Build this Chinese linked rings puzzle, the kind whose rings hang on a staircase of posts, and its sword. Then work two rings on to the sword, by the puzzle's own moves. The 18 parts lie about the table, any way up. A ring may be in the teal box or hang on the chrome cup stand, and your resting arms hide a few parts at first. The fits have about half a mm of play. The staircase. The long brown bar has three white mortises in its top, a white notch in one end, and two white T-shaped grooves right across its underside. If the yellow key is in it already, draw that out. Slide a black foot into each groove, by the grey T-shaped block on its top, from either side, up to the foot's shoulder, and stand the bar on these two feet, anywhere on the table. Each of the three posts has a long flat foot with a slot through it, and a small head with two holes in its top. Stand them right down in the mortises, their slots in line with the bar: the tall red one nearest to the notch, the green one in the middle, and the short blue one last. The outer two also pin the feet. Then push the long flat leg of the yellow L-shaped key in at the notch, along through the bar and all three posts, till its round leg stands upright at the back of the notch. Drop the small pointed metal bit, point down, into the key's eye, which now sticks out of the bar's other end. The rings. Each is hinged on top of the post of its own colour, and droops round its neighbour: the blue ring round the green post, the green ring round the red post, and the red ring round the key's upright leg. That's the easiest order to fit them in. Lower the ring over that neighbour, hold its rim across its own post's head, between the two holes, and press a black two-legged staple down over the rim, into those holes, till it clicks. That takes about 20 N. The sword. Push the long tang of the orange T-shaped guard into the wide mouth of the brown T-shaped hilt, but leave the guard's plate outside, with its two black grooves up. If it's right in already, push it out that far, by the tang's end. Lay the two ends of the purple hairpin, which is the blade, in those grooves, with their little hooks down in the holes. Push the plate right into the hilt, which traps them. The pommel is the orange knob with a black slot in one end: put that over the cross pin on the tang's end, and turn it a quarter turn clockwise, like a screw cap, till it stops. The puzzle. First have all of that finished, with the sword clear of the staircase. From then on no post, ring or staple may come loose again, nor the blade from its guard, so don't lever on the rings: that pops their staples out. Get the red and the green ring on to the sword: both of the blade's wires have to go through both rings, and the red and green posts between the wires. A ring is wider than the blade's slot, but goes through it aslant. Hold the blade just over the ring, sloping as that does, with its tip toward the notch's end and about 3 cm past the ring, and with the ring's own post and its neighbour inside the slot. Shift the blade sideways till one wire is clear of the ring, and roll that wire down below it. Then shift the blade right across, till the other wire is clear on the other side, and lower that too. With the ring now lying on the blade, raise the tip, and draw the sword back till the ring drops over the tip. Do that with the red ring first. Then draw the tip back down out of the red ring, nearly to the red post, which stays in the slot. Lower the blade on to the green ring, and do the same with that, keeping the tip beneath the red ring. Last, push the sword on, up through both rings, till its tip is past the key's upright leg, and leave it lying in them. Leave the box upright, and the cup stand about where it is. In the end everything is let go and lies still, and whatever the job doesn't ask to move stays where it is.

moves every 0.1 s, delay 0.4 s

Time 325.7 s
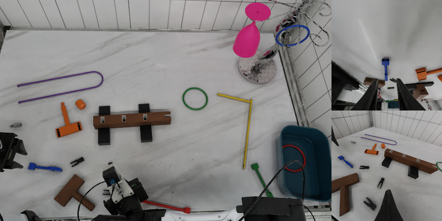C565 R481688284465547581589490544000 L409700294526596498513498599035

hold
L502509499
L503516498
L503520499500501499500
L501518503
L500516506
